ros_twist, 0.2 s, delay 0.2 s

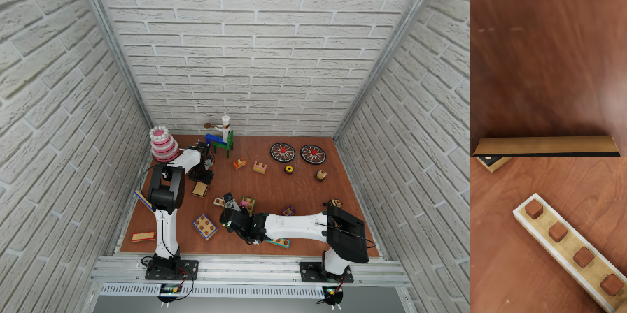R 206 80 83, 61 35 -71, 50 -86 1, 39. L 393 228 19, 0 0 -100, -31 -95 0, 63. Camera -115 67 889, 62 0 -79, 1 -100 1

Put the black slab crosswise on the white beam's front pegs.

right_twist: {linear: {x: 0.000, y: 0.000, z: 0.000}, angular: {x: 0.00, y: 0.00, z: 0.00}}
right_gripper: {position: 0.039}
left_twist: {linear: {x: -0.091, y: -0.124, z: 0.072}, angular: {x: 0.01, y: 0.00, z: 0.02}}
left_gripper: {position: 0.022}
